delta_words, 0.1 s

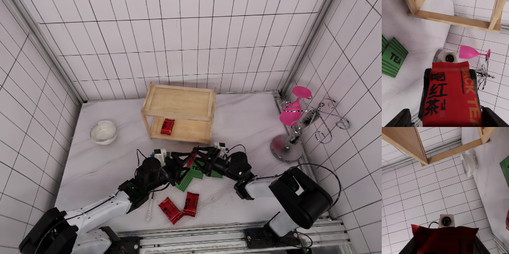R 14 777 395, -88 4 47, -12 95 -30, 49. L -16 765 354, 76 31 57, 14 -94 32, 72. Camera 948, 0 83 56, 100 1 0

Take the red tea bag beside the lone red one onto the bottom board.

R down 2 tipaway 0 close 14 L right 2 up 5 away 1 tipright 1 close 37
